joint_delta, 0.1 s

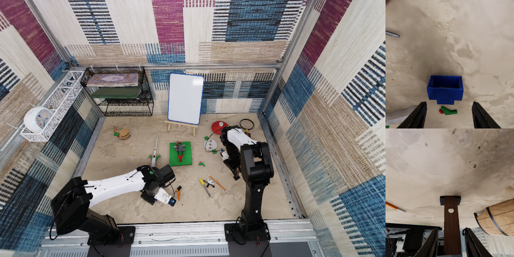R joints 9 116 84 -86 12 -18, 265 -303 56, -43 -27 -86, 50 -86 2, 30. L joints -53 89 55 -58 -9 66, 165 127 49, 8 12 -99, -87 50 -1, 57. Camera -107 -65 902, 62 -1 -78, -2 -100 -1

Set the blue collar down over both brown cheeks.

R502505535475493502501 L500500500500500500501
